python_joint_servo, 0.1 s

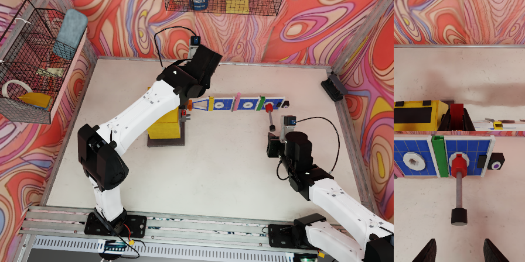R joints 19 61 23 6 12 9, 317 -230 112, 85 7 -53, 7 -100 -2, 48. L joints -38 108 108 -45 -36 -25, 452 75 269, 81 11 -58, 8 -99 -8, 11. Camera -87 24 853, 48 3 -88, 6 -100 0
right.servo_j([0.339, 1.063, 0.397, 0.104, 0.208, 0.164])
right.gripper.move(0.048)
left.servo_j([-0.667, 1.881, 1.878, -0.781, -0.627, -0.435])
left.gripper.move(0.011)

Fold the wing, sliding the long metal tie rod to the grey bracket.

left.servo_j([-0.717, 1.915, 1.838, -0.619, -0.692, -0.486])
left.gripper.move(0.000)
